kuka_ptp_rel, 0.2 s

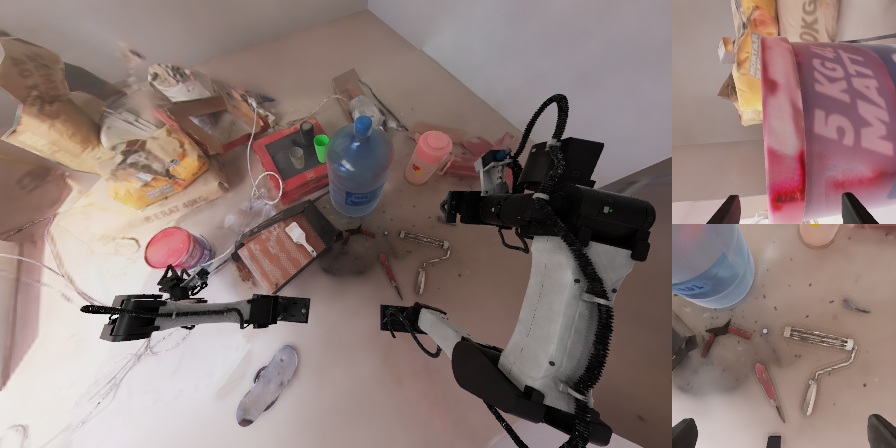R joints -12 77 98 -83 -7 -12, 279 -269 513, 48 2 -87, 3 -100 -1, 94. L joints 95 145 52 76 61 104, 105 674 180, 83 54 -14, -10 -10 -99, 60. Camera 49 15 936, 36 5 -93, 8 -100 -3

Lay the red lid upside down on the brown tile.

L: PTP_REL {A1 -0.65, A2 0.43, A3 0.17, A4 0.90, A5 -0.66, A6 -0.39}
L: GRIP(58.5)
